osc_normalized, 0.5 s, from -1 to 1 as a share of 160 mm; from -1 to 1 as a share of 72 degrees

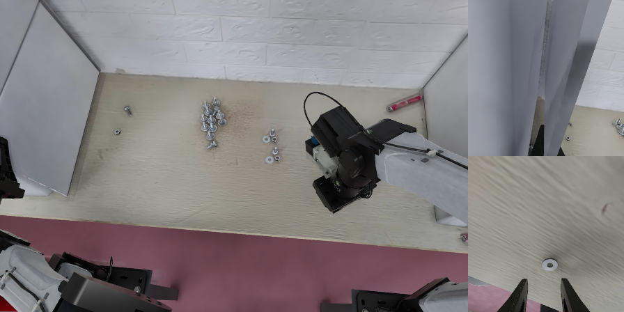R 213 -164 37, -2 1 -100, 54 -84 -2, 36. L 206 447 217, 100 5 1, 5 -99 13, 4. Camera -4 1 703, 41 7 -91, 9 -100 -4

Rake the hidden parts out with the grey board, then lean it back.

[0.000, 0.000, 0.000, 0.000, 0.000, 0.000, 0.23, -0.014, 0.034, -0.017, 0.147, 0.015, 0.030, 1.00]
